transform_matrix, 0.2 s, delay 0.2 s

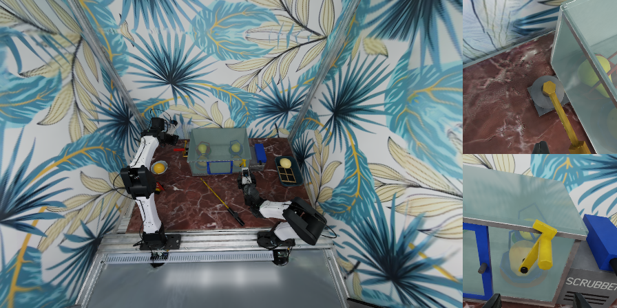R 329 -151 165, 99 5 -12, 6 -99 15, 55. L 554 285 206, 58 -24 -78, -38 -92 0, 0. Camera -105 -34 923, 60 -4 -80, -3 -100 3
right matrix: 0.116 0.064 0.991 0.329 0.152 -0.987 0.046 -0.151 0.982 0.146 -0.124 0.165; gripper: 0.055
left matrix: 0.720 -0.383 0.579 0.554 -0.301 -0.924 -0.237 0.285 0.625 -0.004 -0.780 0.206; gripper: 0.000

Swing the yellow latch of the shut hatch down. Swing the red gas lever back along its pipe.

right matrix: 0.060 0.042 0.997 0.355 0.110 -0.993 0.035 -0.152 0.992 0.107 -0.064 0.184; gripper: 0.035
left matrix: 0.723 -0.384 0.574 0.556 -0.306 -0.923 -0.232 0.284 0.619 -0.008 -0.785 0.182
